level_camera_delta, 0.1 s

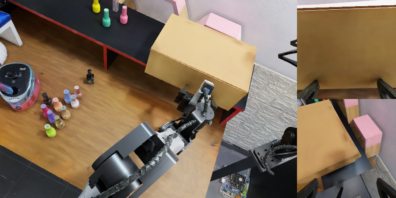R 523 420 462, -53 66 54, 72 1 70, 92. L 284 606 384, 39 21 90, 91 1 -40, 93. Camera 815, 15 86 49, 99 -17 0

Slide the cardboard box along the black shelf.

R503503498498501498501 L504503533498499501499
